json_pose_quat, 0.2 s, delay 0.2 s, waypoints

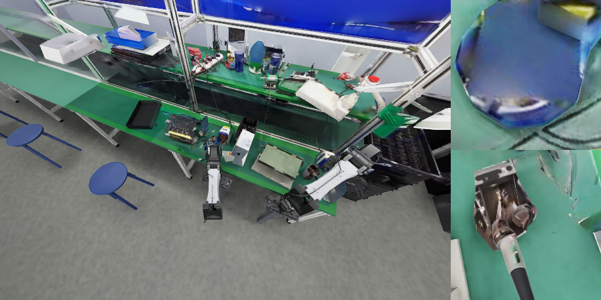R 209 -355 287, 44 -15 -89, -34 -94 0, 60. L 150 335 67, 57 48 -67, 64 -77 0, 45. Camera -297 22 956, 49 22 -84, 40 -92 -1
{"right": {"position": [0.209, -0.355, 0.287], "rotation": [0.040, 0.957, -0.165, 0.234], "gripper": 0.060}, "left": {"position": [0.150, 0.335, 0.067], "rotation": [0.139, -0.859, -0.310, -0.383], "gripper": 0.045}}

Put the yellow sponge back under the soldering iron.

{"right": {"rotation": [0.038, 0.958, -0.163, 0.234]}, "left": {"position": [0.152, 0.335, 0.068], "rotation": [0.136, -0.859, -0.303, -0.390], "gripper": 0.041}}
